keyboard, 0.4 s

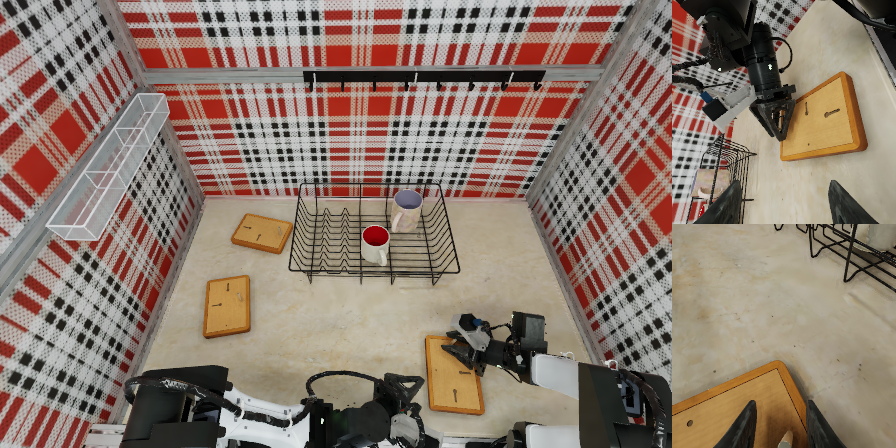R 257 842 322, -75 50 44, 52 3 86, 36. L 145 758 183, 82 35 45, -5 82 -57, 63. Camera 887, -2 77 64, 100 2 0

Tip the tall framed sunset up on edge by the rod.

-
